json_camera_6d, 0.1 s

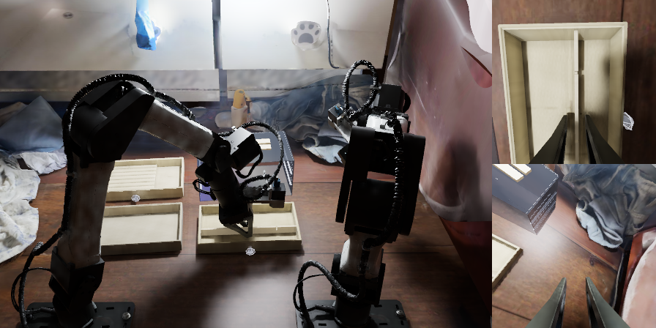R 239 -9 1059, -8 20 98, 82 -55 18, 27. L 3 144 1072, 36 76 54, 4 57 -82, 25. Camera 761, 0 -81 -58
{"right": {"position": [0.239, -0.009, 1.059], "rotation": [-0.568, -0.814, 0.122, 0.819, -0.545, 0.179], "gripper": 0.027}, "left": {"position": [0.003, 0.144, 1.072], "rotation": [0.932, -0.315, -0.177, 0.037, 0.571, -0.820], "gripper": 0.025}}

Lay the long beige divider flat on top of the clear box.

{"right": {"position": [0.239, -0.009, 1.059], "rotation": [-0.568, -0.814, 0.122, 0.819, -0.545, 0.179], "gripper": 0.028}, "left": {"position": [0.003, 0.144, 1.073], "rotation": [0.933, -0.314, -0.177, 0.038, 0.573, -0.819], "gripper": 0.025}}
